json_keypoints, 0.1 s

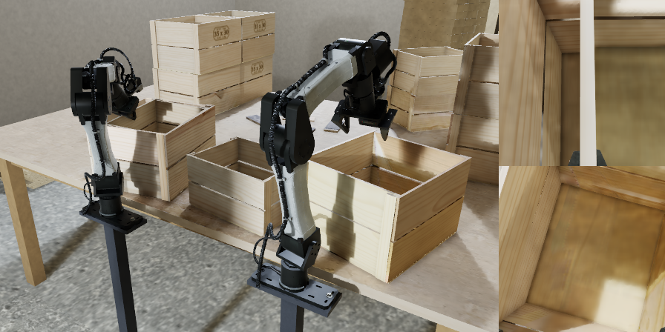R 277 -353 314, 50 0 -87, 1 -100 0, 94. L 281 490 213, 62 16 -77, 19 -98 -6, 7. Camera -781 -699 687, 77 50 -40, 55 -84 0
{"right": {"points": [216.9, -353.4, 418.1, 276.3, -295.9, 314.1, 277.6, -409.9, 314.4]}, "left": {"points": [206.8, 470.2, 304.5, 283.9, 476.8, 211.8, 278.9, 503.2, 213.3]}}

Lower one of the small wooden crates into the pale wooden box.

{"right": {"points": [216.8, -353.4, 418.2, 276.3, -295.9, 314.2, 277.6, -409.9, 314.5]}, "left": {"points": [213.1, 472.5, 279.4, 290.5, 490.6, 188.9, 286.0, 510.0, 191.2]}}
